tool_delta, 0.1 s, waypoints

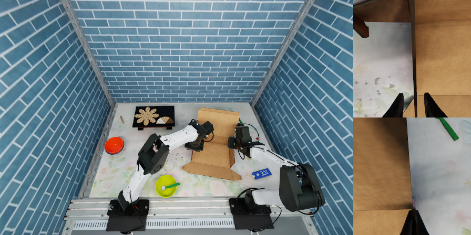R 360 800 479, 9 78 62, 99 2 -17, 5. L 106 811 435, -1 99 17, 98 4 -18, 29. Camera 889, 1 77 64, 100 -1 0

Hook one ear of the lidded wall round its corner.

R499502500499500500495 L496500499498500499501
